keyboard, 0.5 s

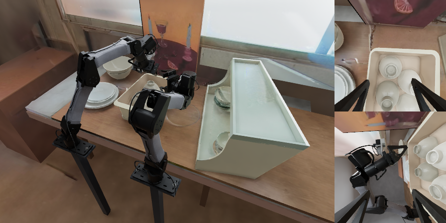R -34 583 858, -64 7 77, 1 100 -8, 91. L -116 653 1038, 18 89 43, 93 -1 -37, 91. Camera 850, -1 68 73, 100 1 0

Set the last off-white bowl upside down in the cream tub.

L> a33 r7 s30
